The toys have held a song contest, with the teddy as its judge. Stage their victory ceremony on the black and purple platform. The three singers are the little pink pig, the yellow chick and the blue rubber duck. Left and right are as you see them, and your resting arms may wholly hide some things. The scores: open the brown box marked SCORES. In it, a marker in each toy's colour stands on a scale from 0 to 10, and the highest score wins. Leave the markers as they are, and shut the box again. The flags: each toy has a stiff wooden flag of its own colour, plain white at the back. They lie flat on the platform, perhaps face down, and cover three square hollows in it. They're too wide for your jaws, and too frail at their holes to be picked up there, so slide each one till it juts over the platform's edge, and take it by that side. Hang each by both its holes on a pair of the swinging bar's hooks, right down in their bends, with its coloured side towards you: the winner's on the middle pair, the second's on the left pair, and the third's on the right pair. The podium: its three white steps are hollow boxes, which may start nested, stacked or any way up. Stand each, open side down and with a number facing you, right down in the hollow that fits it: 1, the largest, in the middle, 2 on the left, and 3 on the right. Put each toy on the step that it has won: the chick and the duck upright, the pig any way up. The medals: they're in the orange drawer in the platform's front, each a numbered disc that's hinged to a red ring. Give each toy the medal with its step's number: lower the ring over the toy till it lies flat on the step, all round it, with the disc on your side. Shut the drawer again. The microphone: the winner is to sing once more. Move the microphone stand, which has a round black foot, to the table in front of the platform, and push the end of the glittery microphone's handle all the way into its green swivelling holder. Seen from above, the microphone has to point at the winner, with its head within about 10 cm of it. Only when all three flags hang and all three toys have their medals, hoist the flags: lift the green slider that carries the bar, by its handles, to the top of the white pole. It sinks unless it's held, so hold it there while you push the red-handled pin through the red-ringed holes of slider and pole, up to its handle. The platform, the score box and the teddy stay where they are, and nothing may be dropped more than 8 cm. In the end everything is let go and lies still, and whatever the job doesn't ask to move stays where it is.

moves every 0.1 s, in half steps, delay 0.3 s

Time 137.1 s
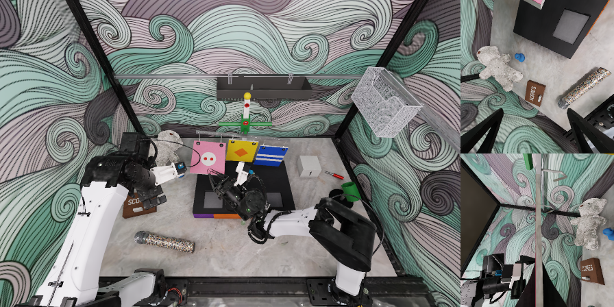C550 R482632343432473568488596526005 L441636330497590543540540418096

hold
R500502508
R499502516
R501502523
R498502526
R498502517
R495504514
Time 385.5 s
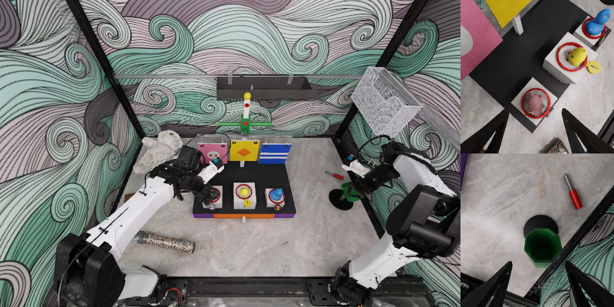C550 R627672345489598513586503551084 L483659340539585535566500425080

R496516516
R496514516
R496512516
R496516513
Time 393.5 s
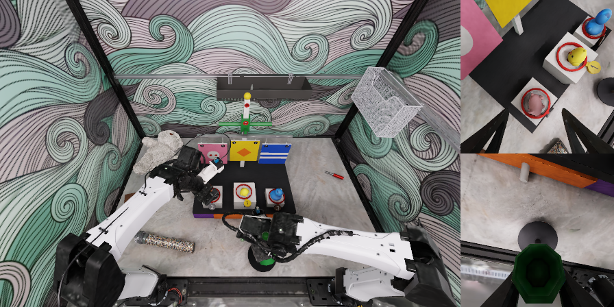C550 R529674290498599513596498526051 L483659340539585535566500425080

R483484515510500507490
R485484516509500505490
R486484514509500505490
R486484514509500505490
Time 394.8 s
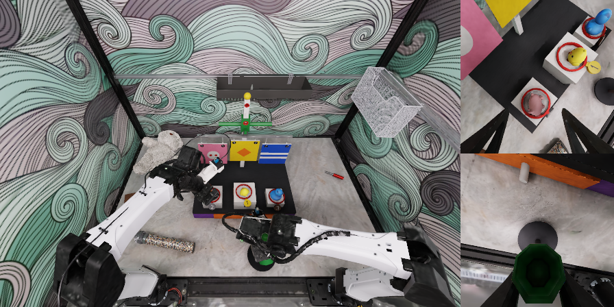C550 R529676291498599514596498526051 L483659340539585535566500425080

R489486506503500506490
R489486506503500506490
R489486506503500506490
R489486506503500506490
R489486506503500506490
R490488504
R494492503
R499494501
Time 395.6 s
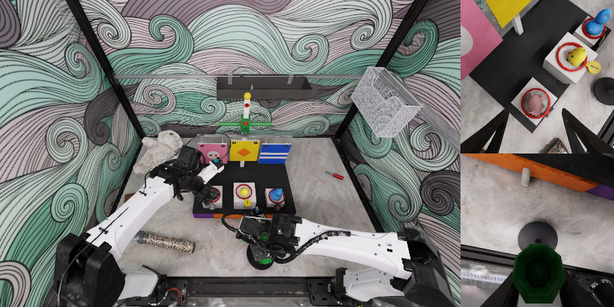C550 R528675292497599516596499526051 L483659340539585535566500425080

R499496501
R499496501
R499496501
R499496501
R499496501
R499496501
R499496501
R500496500
R500496500
hold
R500504500
R500510500
R500516500
R501522499
R507524498
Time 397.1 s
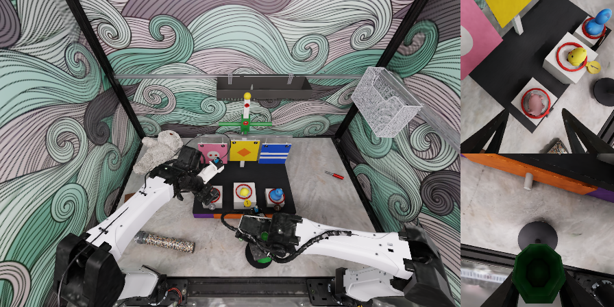C550 R527674292496599517597500526051 L483659340539585535566500425080

R510530496
R511532497
R510530496
R510526496
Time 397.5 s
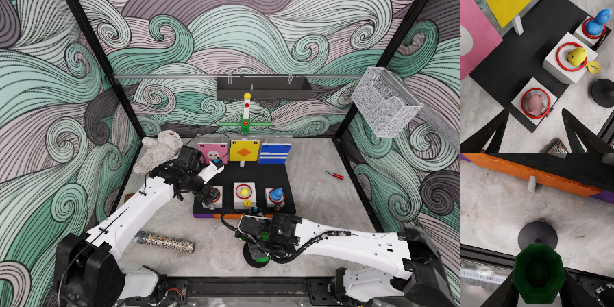C550 R526675293494598517596502526051 L483659340539585535566500425080

R510522496
R510522496
R513520495497500494490
R513520495497500494490
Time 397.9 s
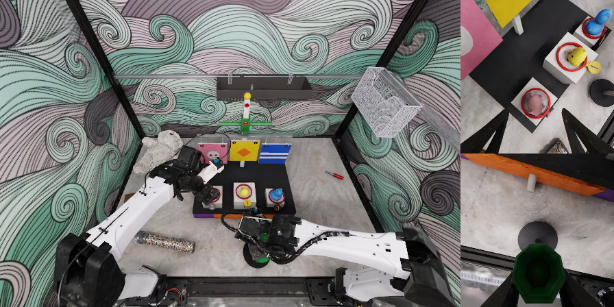C550 R526676293493598517596502526051 L483659340539585535566500425080

R513520495497500494490
R513520495497500494490
R513520495497500494490
R513520495497500494490
R513518495497500494490
R506512497
R501506499
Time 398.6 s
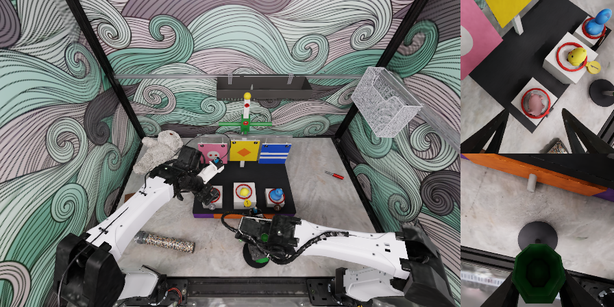C550 R526677293493598517596502526051 L483659340539585535566500425080

R501504499
R501504499
R501506499
R501506499
R501506499
R501504499
R501506499
R501504499
R501506499
R503506497500500497540
R503506497500500497540
R503506497500500497534
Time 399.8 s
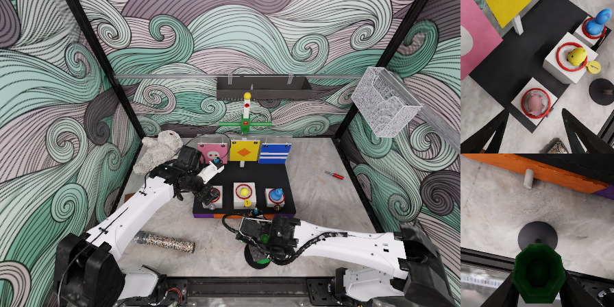C550 R527678292494598517596501526051 L483659340539585535566500425080

R504506496
R506506494
R506506494
R506506494
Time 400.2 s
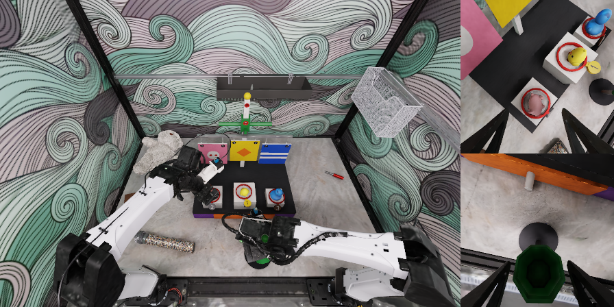C550 R527678293494598518597501526090 L483659340539585535566500425080

R506506494
R506506494
R506506494
R506506494
R506506494
R507506496
R506506497
R506506497
R506506497
R506504497
R506504497
R506504497
R506504497
R504504498
R504504498
R503504497
R501504499
R501504499
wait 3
R503476494
R505448489
R504422487
R501406487
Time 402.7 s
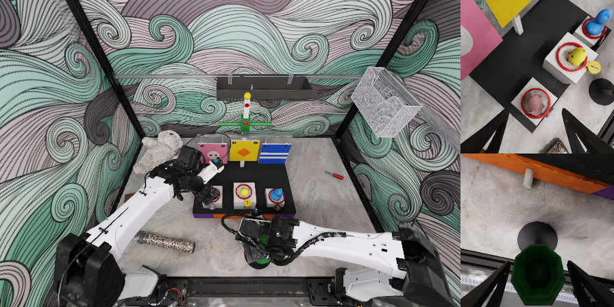C550 R527679292495598517597500526090 L483659340539585535566500425080

R514388497502498510482
R526378505506498514482
R549402524504492510486
R566432544504488501500
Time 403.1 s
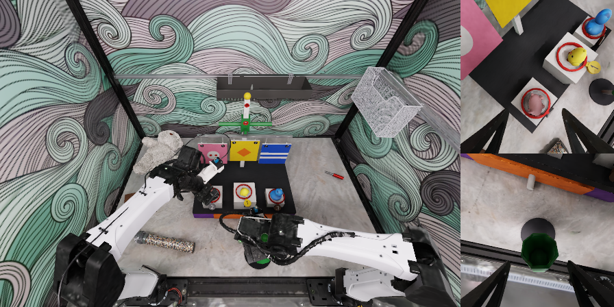C550 R527669291496598517596500527086 L483659340539585535566500425080

R576462553501486493500
R572480552500480489500
R566484552498476490500
R568484554500474492500
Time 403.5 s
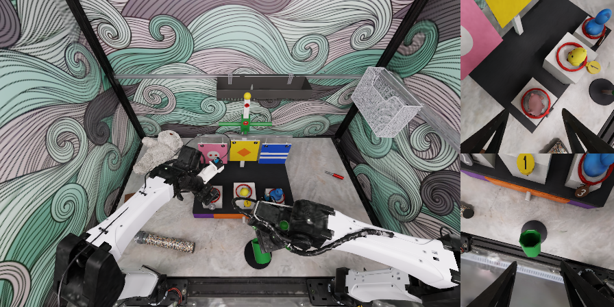C550 R534656295491598520596503527069 L483659340539585535566500425080

R552486541500476494500
R550488540500474494500
R553488543498474493500
R565488554500474492500
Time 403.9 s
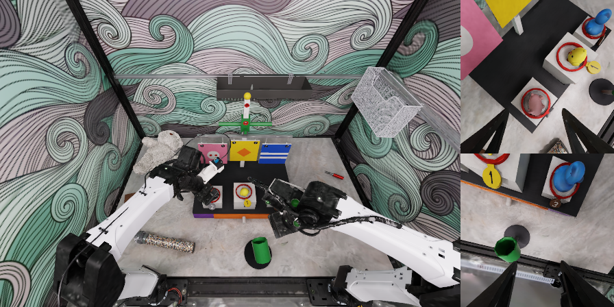C550 R545655305498598519595496531069 L483659340539585535566500425080

R549488541500476494500
R546488544500474494500
R548488551501474493500
R560488562501476493500
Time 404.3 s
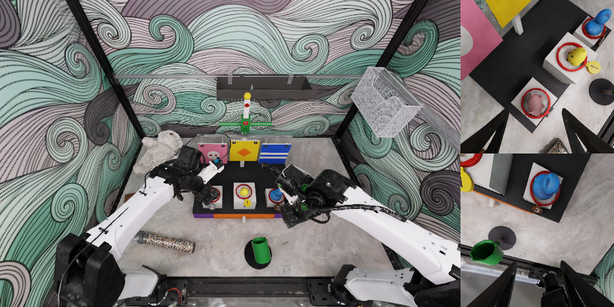C550 R555655312502599517592492537069 L483659340539585535566500425080

R546488550503478494500
R547488553504476493500
R550486558504476493500
R563486571504476490500
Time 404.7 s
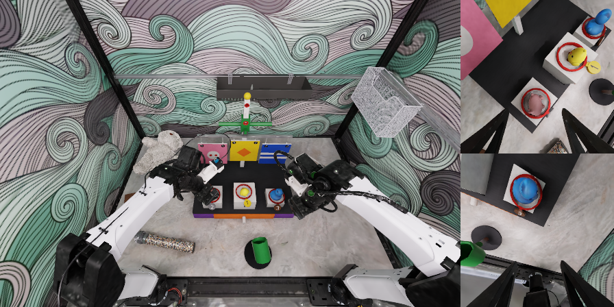C550 R564655319505599515589488544069 L483659340539585535566500425080

R550488561505480491500
R548488560505478491500
R554486562507476490500
R567484572507478490500
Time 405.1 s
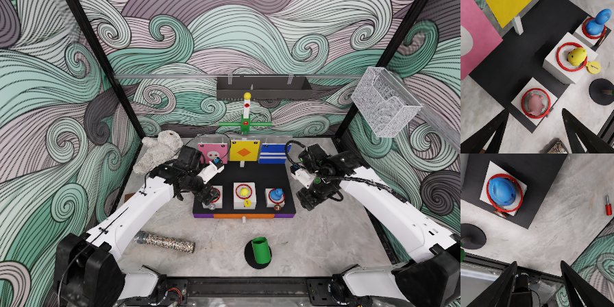C550 R573655327509599514585485550069 L483659340539585535566500425080

R554486562507480490500
R552486561507478490500
R555486564507478490500
R570486572505478489500
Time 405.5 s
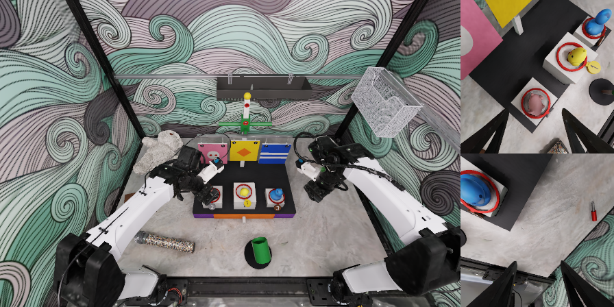C550 R581655334512598514581482556069 L483659340539585535566500425080

R558486561507482490500
R555486561507480490500
R560486562505480489500
R571484573507480487500
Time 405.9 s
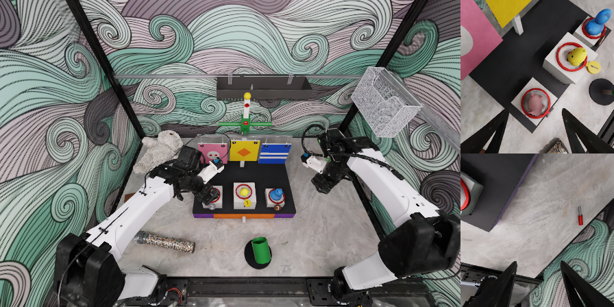C550 R591655343516598515575478562069 L483659340539585535566500425080

R560488562505482489500
R559488559505482489500
R562484562505480489500
R574482570507480487500
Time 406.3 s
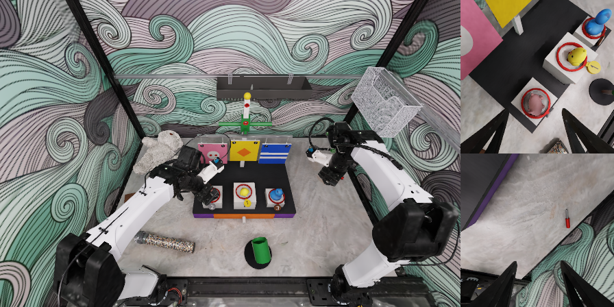C550 R598655351520597516570475567069 L483659340539585535566500425080

R564486558507484487500
R562490556504482487500
R564490561504482487500
R577490570502482486500
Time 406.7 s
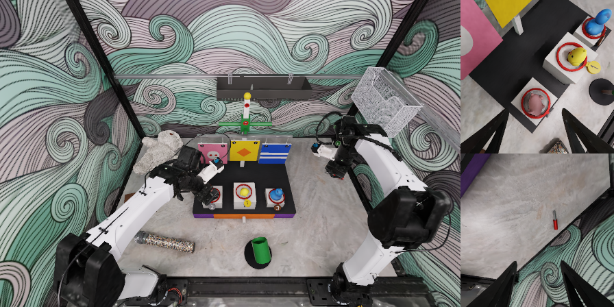C550 R609655360524596518563471572069 L483659340539585535566500425080

R562492551503486489500
R555510544500486489500
R552524541497484492500
R551526545498486493500
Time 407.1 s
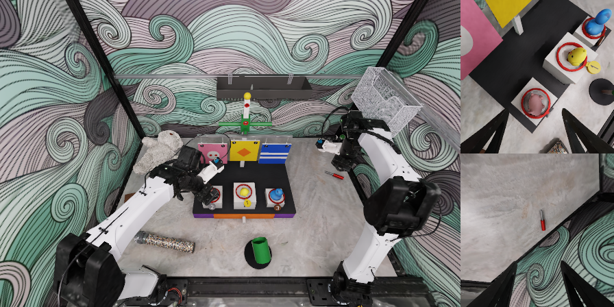C550 R617656369527594519557468576069 L483659340539585535566500425080

R546546538496490496486
R536558529494492497486
R528566526493492499493
R522546521496494499500
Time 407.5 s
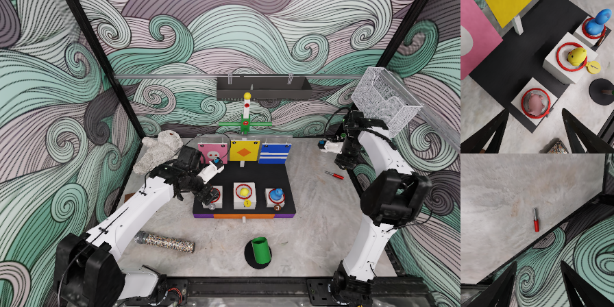C550 R624662374529594516552470580066 L483659340539585535566500425080

R522550515494496500492
R520546511494496500491
R519548509494498500495
R519548507494498500500
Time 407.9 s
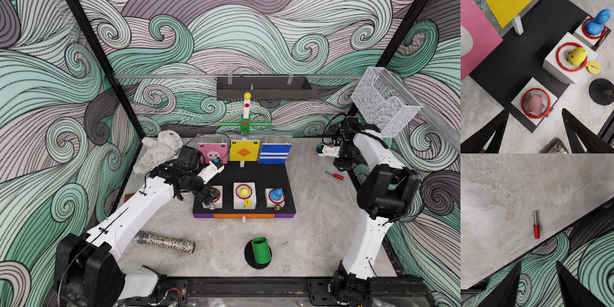C550 R626671377528595512549475583055 L483659340539585535566500425080

R516540504494498500500
R517532502
R516524501
R518522501
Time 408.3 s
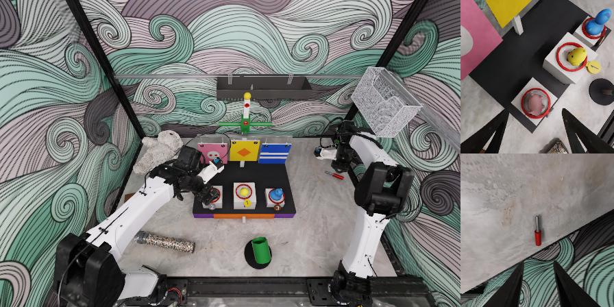C550 R627678378528596509549478585048 L483659340539585535566500425080

R518522501
R518524501
R520526500
R518524501
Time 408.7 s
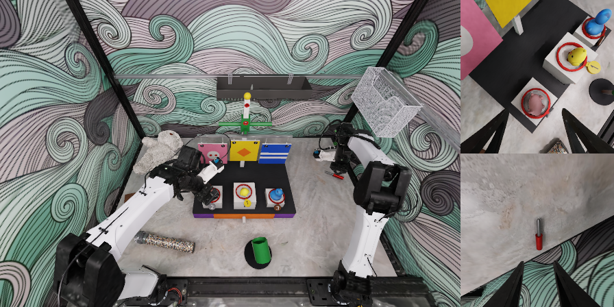C550 R627681378528596508548479585048 L483659340539585535566500425080

R517518500
R516512501
R513508498
R513506498
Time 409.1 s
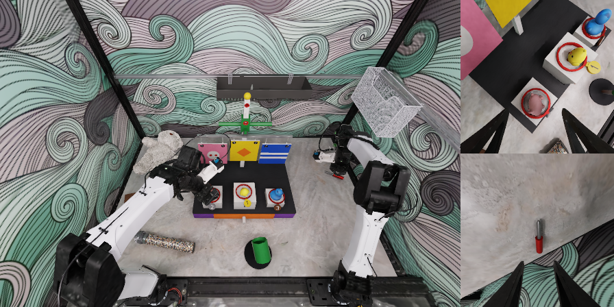C550 R628684378528596508548479585048 L483659340539585535566500425080

R514506497
R514506497
R514506497
R514506497
R514506497
R514506497
R514506497
R514506497
R511506497
R506506497
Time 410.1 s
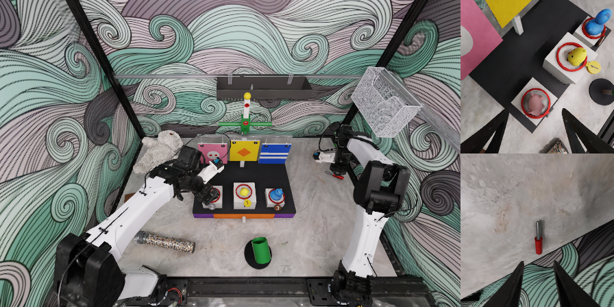C550 R628685379528596509548478585048 L483659340539585535566500425080

R500506500
R499504501
hold
hold
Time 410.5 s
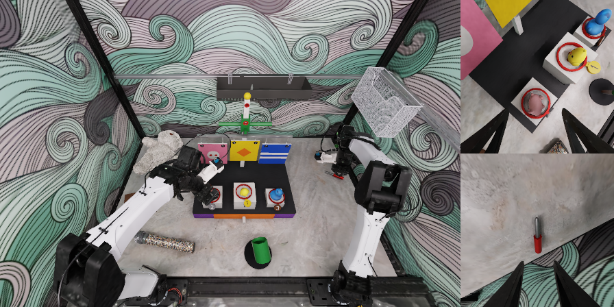C550 R630685378528596508548479585048 L483659340539585535566500425080

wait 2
R499510504499496501500
R500520506
R502530507500494500500
R504532507
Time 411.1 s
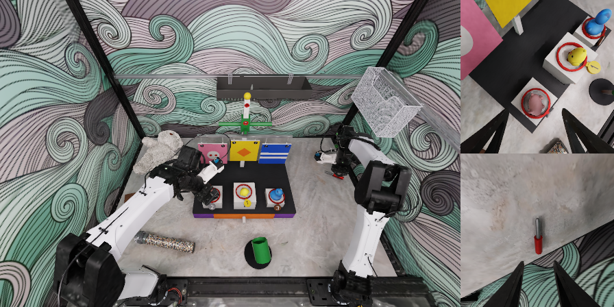C550 R630686378528596508548479585048 L483659340539585535566500425080

R506530506
R509526505
R509524505
R506516503
